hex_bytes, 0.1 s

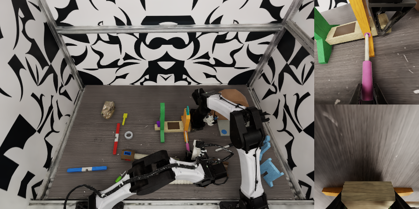R 190 853 540, -25 97 -1, 3 0 -100, 60. L 157 853 382, -15 49 86, 96 26 2, 15. Camera 882, 0 78 63, 100 0 0

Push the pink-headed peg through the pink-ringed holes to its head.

8008008008008008007CB7FC8007FB800800800FFF
